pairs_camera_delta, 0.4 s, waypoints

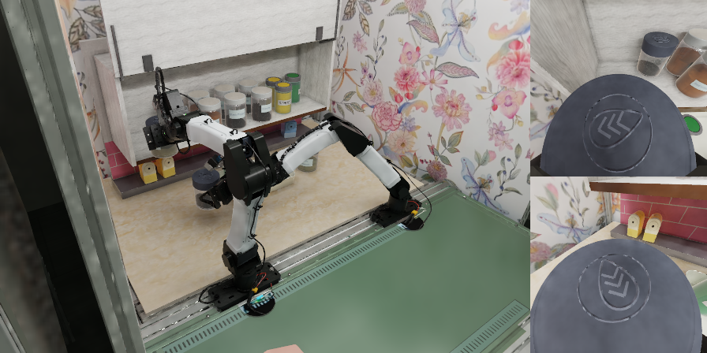R -178 49 1306, -82 15 55, 43 -48 77, 84. L -311 -124 1235, -47 2 88, 84 -29 46, 85. Camera 866, 0 -84 -54

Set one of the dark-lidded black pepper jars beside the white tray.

R: position x=-10 y=-6 z=+7 rotation rx=+0.4 ry=+5.6 rz=+3.8 grip=-19 | L: position x=+0 y=+0 z=+0 rotation rx=-0.1 ry=+0.0 rz=-0.1 grip=-20
